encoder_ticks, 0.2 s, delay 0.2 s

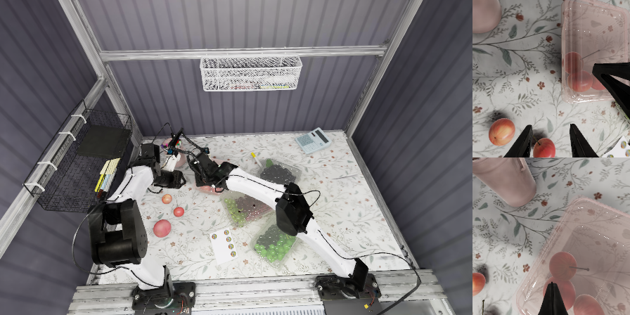R joints 54 148 138 -40 16 36, 421 187 95, 58 32 -75, 26 -94 -20, 0. L joints 5 94 69 -42 22 14, 379 282 123, 39 -32 -86, -27 -94 23, 39. Camera -127 64 870, 64 -2 -77, -4 -100 -1
2658,3734,3615,1592,2233,2461,0,2106,3120,2828,1573,2294,2206,39

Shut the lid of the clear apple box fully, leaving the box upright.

2661,3746,3604,1602,2240,2466,0,2107,3102,2832,1562,2293,2213,40
